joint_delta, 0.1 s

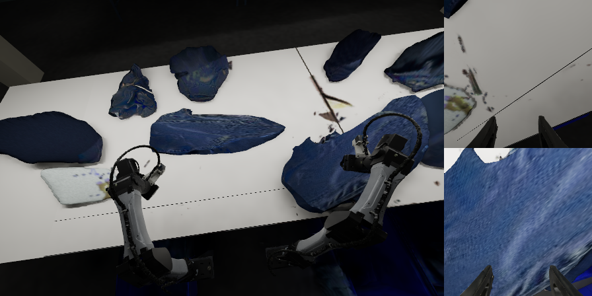R joints -45 114 121 -79 -6 -28, 323 -529 228, 30 -14 -94, -29 -96 6, 59. L joints 19 101 99 -73 0 63, 358 354 201, 23 9 -97, -67 -71 -22, 46. Camera 119 14 967, 45 -1 -89, -13 -99 -6

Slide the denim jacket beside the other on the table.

R487533524499471480501 L500500500500500500501
